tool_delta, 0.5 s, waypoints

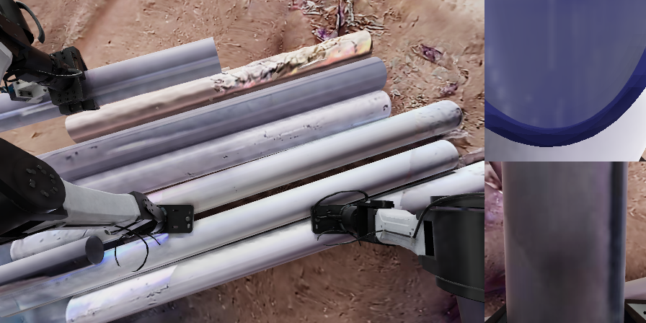R 474 512 -121, 0 93 -37, -100 -3 -8, 85. L -373 520 264, -2 98 18, -26 -18 95, 85. Camera 707, -1 99 17, 100 1 0

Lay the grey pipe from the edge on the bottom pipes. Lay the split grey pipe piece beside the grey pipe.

R385447435530501433481 L390348483532504497485
